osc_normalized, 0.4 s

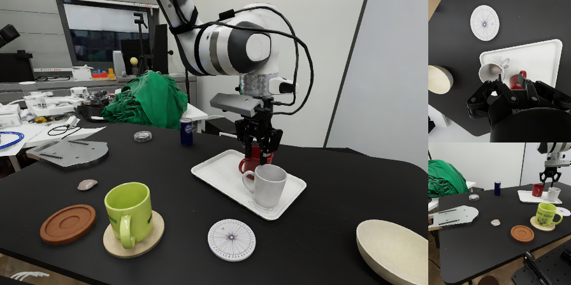R 536 -279 115, -5 -8 -100, 67 74 -9, 51. Camera 33 -261 392, 89 17 -43, 20 -98 3

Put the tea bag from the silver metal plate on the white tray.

[-0.054, 0.311, -0.022, 0.020, 0.002, 0.101, -0.41]
